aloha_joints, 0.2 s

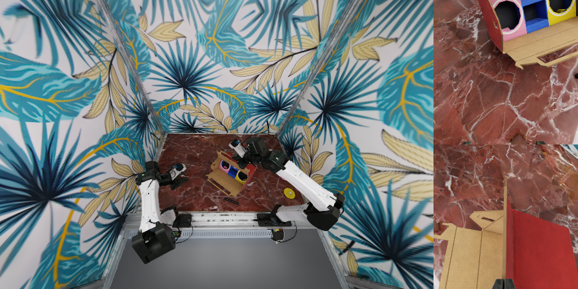R joints 42 76 84 -51 -5 -7, 265 -46 312, 47 57 -68, 78 -63 1, 2. L joints 24 56 50 -74 56 79, 197 235 214, 41 -72 -56, -87 -50 0, 44. Camera -105 62 890, 63 -2 -78, -1 -100 2
[0.418, 0.976, 0.879, -1.297, 0.984, 1.370, 0.48, 0.740, 1.325, 1.467, -0.882, -0.089, -0.119, 0.03]

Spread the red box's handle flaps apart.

[0.418, 0.976, 0.879, -1.297, 0.984, 1.370, 0.48, 0.684, 1.367, 1.546, -0.889, -0.333, -0.303, 0.00]
